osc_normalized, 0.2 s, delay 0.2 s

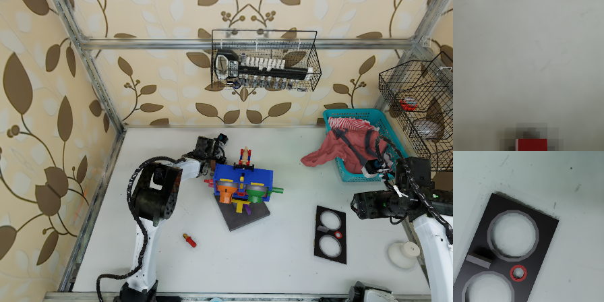R 237 -330 214, 46 6 -89, 12 -99 0, 73. L 541 93 15, 58 -41 -71, -54 -84 4, 36. Camera -120 54 893, 63 2 -78, 1 -100 -2

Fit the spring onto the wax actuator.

[0.000, 0.000, 0.000, 0.000, 0.000, 0.000, -0.54, 0.000, 0.000, 0.000, 0.000, 0.000, 0.000, 0.21]
